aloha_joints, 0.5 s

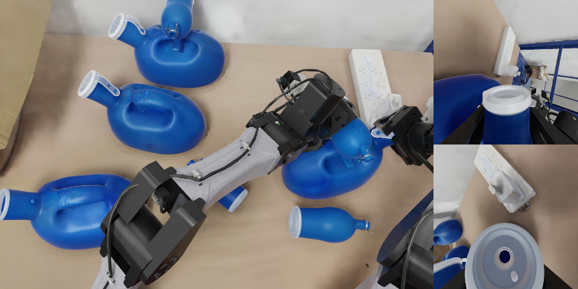R joints -34 108 85 -45 -29 14, 406 -373 116, 54 22 -81, -53 -66 -54, 54. L joints -46 122 99 -10 5 -81, 412 -253 163, 51 -66 -55, 24 -50 83, 62. Camera -16 14 853, 46 -3 -89, 2 -100 5
[-0.811, 2.121, 1.721, -0.172, 0.089, -1.412, 0.67, -0.600, 1.888, 1.483, -0.782, -0.503, 0.250, 0.59]

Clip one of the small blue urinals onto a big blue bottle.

[-0.811, 2.119, 1.716, -0.165, 0.090, -1.412, 0.87, -0.600, 1.885, 1.484, -0.780, -0.500, 0.262, 0.87]
